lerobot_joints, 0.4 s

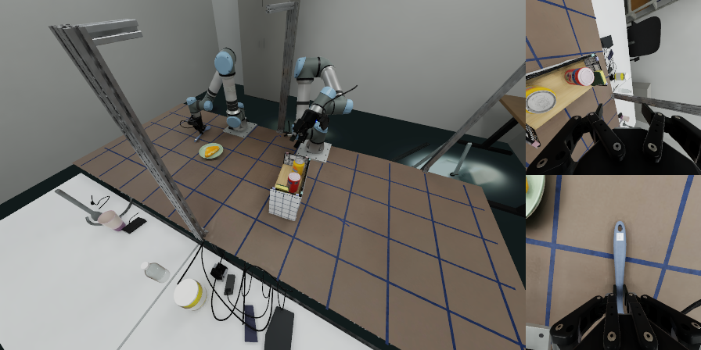R joints 22 -90 143 -145 -88 -80, 252 -629 22, 0 0 -100, 20 -98 0, 15. L joints -64 -68 -123 -31 56 -63, 545 329 432, 80 -18 -57, 55 -18 82, 80. Camera 1221 500 955, -60 -30 -74, -45 89 1
{"right_j1.pos": 21.7, "right_j2.pos": -89.6, "right_j3.pos": 143.3, "right_j4.pos": -144.6, "right_j5.pos": -88.3, "right_j6.pos": -79.9, "right_grip.pos": 18, "left_j1.pos": -64.4, "left_j2.pos": -68.2, "left_j3.pos": -123.1, "left_j4.pos": -31.4, "left_j5.pos": 55.9, "left_j6.pos": -62.7, "left_grip.pos": 91}

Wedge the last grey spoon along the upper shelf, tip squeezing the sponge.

{"right_j1.pos": 21.7, "right_j2.pos": -93.9, "right_j3.pos": 141.8, "right_j4.pos": -139.0, "right_j5.pos": -88.3, "right_j6.pos": -79.9, "right_grip.pos": 0, "left_j1.pos": -64.4, "left_j2.pos": -68.2, "left_j3.pos": -123.1, "left_j4.pos": -31.4, "left_j5.pos": 55.9, "left_j6.pos": -62.7, "left_grip.pos": 91}
